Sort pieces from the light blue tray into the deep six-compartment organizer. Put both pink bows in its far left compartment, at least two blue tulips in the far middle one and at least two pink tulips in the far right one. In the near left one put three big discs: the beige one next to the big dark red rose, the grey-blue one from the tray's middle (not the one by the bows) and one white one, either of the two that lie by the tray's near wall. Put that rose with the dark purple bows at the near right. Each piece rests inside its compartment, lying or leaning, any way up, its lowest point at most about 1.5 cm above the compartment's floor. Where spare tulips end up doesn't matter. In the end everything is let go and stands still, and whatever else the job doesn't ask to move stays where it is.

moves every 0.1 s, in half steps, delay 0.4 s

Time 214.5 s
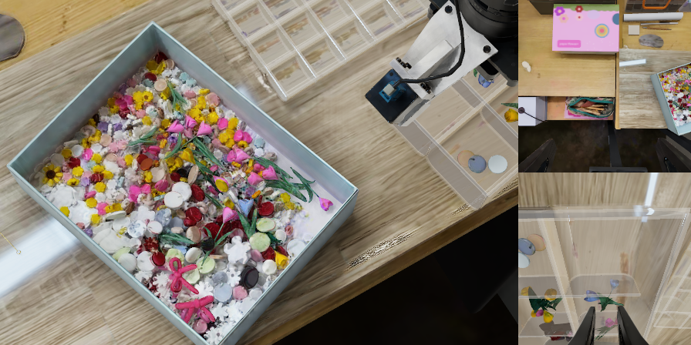C572 R546702344505600505436499576022 L431634274476589539585500552095

R512518497498498493500
R512518497498498493500
R512518497498498493500
R514518498498498493500
R512516497498498493500
R510512497
R507506500
R506506499
R506506499
R506506499
R506506499
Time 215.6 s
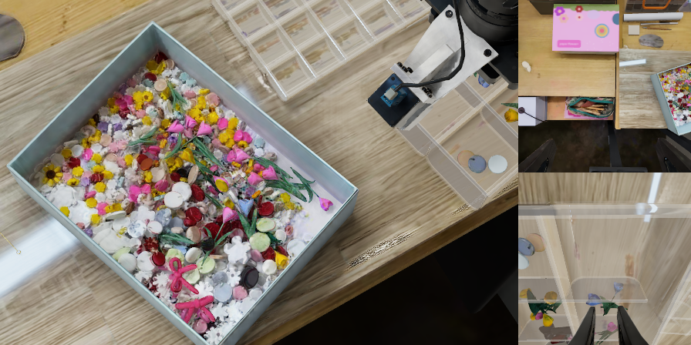C572 R546704343506600504435501576022 L431634274476589539585500552095

R506506499
R504506498
R504504498
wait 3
R501492498
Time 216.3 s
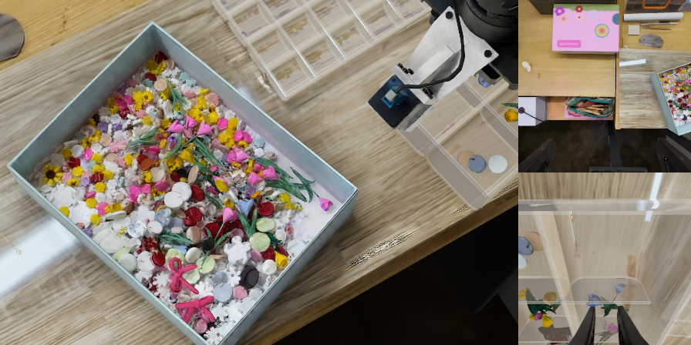C572 R547704343507600504435501576022 L431634274476589539585500552095

R501480498
R501452498
R500422500
R478394489502500504492
R460382470502500507492
R445412443497502508495
R434448425491502508500
R432476421488506509500
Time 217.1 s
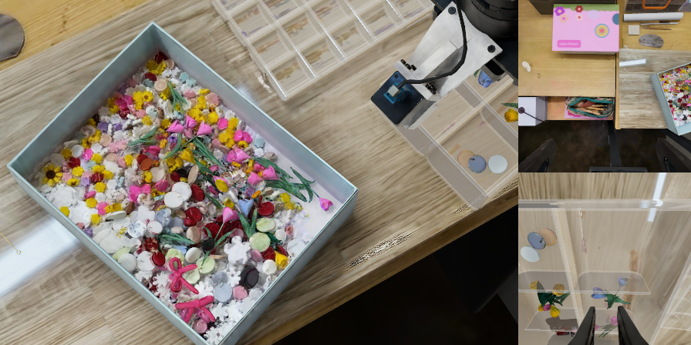C572 R547700343508600503435503576021 L431634274476589539585500552095

R430484424489508512500
R427484427492510514500
R425482427492510514500
R426484426492510514500
